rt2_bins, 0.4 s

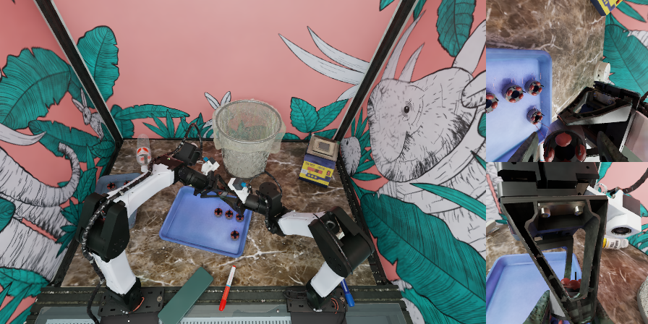R 321 9 166, 43 89 -17, 90 -42 5, 34. L 322 20 175, -5 -78 -62, -9 -62 78, 54. Camera -125 -23 900, 63 -4 -77, -1 -100 4

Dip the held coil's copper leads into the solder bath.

0 127 122 125 128 127 128 194 129 128 128 128 126 127 58
